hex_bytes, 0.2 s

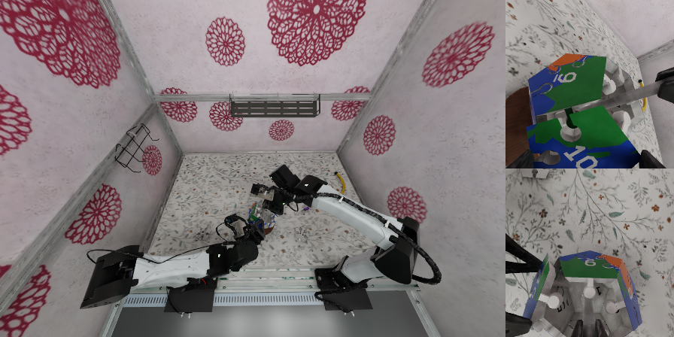R 49 602 295, -53 84 12, 22 0 98, 10. L 10 659 236, 41 37 83, 67 -74 0, 76. Camera 799, 0 77 64, 100 0 0

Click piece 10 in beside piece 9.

800800800800800800FFF8058008138088057FE9F1
